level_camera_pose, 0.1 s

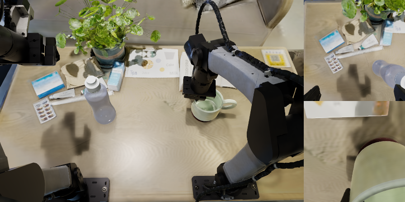R 149 640 359, -2 100 1, 99 2 -12, 8. L -281 412 351, -2 87 49, 100 2 2, 93. Camera 723, 1 88 48, 100 -1 0
R537660340498600501599502488008 L430603338498587549600502502093

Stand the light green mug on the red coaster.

R538660340499600500599501488000
